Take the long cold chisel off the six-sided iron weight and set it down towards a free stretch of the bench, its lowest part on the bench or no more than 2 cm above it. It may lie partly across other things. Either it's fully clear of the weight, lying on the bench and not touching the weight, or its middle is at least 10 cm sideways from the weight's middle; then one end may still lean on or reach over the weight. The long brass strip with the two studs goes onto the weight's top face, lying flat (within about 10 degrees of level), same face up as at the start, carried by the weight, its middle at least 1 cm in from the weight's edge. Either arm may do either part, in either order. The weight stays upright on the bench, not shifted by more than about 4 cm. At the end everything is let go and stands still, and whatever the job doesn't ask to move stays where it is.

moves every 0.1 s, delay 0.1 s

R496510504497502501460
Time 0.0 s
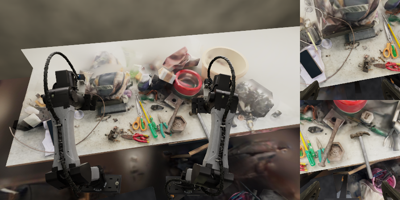C555 R564668358506586550600495497093 L427665367498587550600503498093

R491520508494505502460
R487530513491507502475
R485535516490509502500
R487536517491511502500
R488535517491513502500
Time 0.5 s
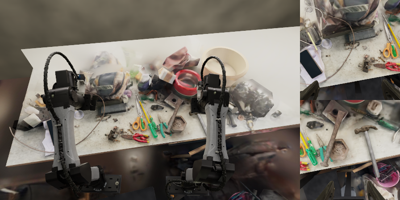C555 R559678360505591540600497494051 L427665367498587550600503498093

R488534518492513502500
R487535519491513502500
R486536518491513502500
R485536517491513502500
R485536516490513502500
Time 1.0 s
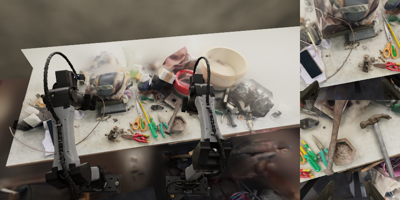C555 R552692367506596526598499482051 L427665367498587550600503498093

R485536516490513502500
R484536516490512502500
R484533516491511501500
R488520512494509501500
R489515512495508501500
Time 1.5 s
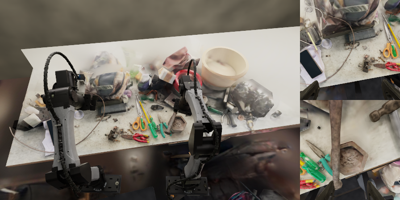C555 R545708372507599510595497470051 L427665367498587550600503498093

R490511512496507501500
R488513511496506502500
R490510506496505501500
R491508504497504501500
R492506505498502501500
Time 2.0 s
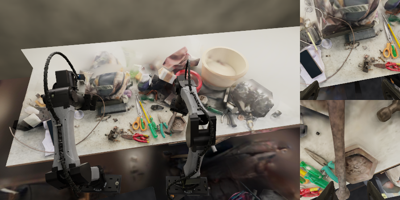C555 R543714375507600504593495463051 L427665367498587550600503498093

R492506506
R492507506
R493505504
R493504505
R493504505
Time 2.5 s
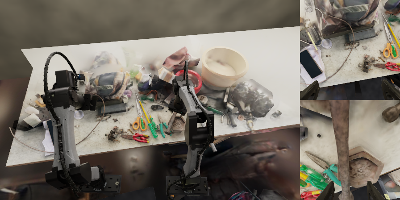C555 R541716377507600503592495462051 L427665367498587550600503498093

R492506505
R493505504
R494502503
R496501502
R496500501
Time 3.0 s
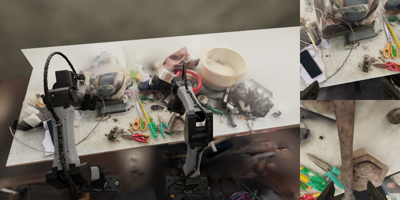C555 R540718378507600503592495462051 L427665367498587550600503498093

R496500501
R496500500
R497500500
R498500499
hold
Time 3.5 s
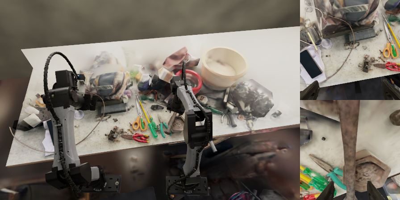C555 R539718379506600504592496462051 L427665367498587550600503498093

R500500498
R500500497
R501500498
R500500498
hold
hold
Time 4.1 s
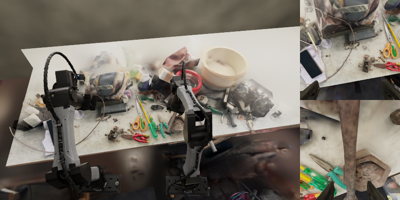C555 R539718379506600503592495462051 L427665367498587550600503498093

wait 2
R500503499
R499505498
R498506497
R498509496
R498511496
R499510498
R499509499
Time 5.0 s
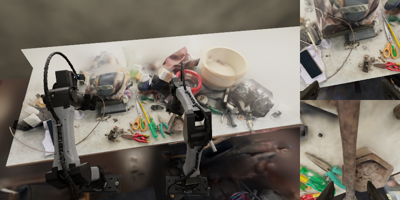C555 R538720377507600501592494462051 L427665367498587550600503498093

R499509501502499500500
R499508500
R500508500
R500510500
R500509500
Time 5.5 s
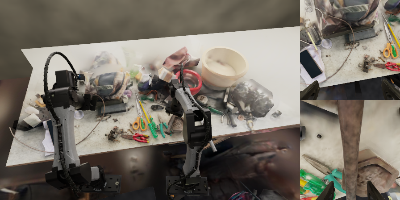C555 R538723377506600502592495462051 L427665367498587550600503498093

R500510501
R500511501
R500511500
R501509500
R500507500
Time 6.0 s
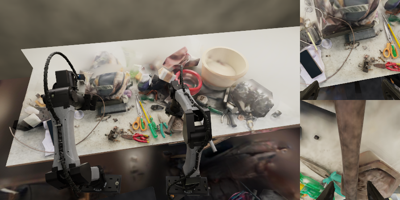C555 R538725377506600502593495462051 L427665367498587550600503498093

R500506500
R501506499
R501506499
R500504499
hold
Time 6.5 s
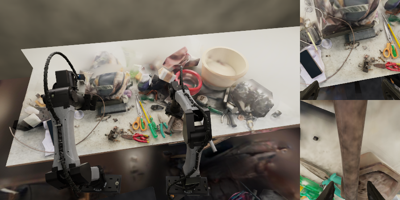C555 R538726377506600502593495462051 L427665367498587550600503498093

hold
hold
hold
hold
R500500499500500500460
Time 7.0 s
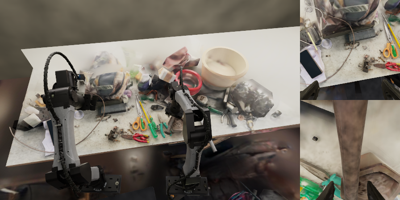C555 R538727377506600503593495462051 L427665367498587550600503498093

R500500499500500500460
R500500500500500500468
R500500500500500500479
R500500500500500500479
R500500500500500500479
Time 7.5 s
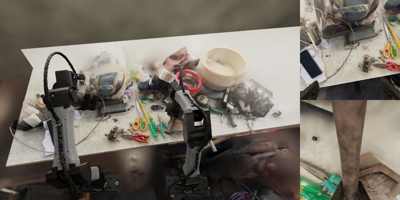C555 R538727377507600502593495462022 L427665367498587550600503498093

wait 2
R503488500
R506477501
R517471504
R528464507503499500490
R539467510505499500490
R547473511506498499490
R548478510506497498490
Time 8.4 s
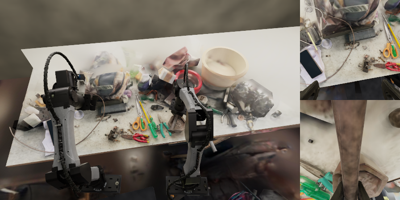C555 R545723378505600501593495463022 L427665367498587550600503498093

R546480511507496498490
R546481513508496497490
R547482515508496497490
R549482517508496497490
R550482519509496496490
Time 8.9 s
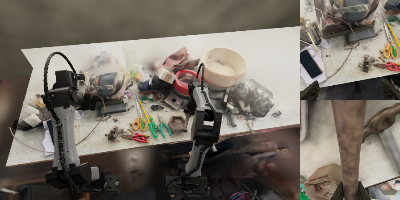C555 R561723379505600502593496464022 L427665367498587550600503498093

R550482519509496496490
R550481518510495496490
R550481518509496496490
R550481517509496496490
R550480518508497496490
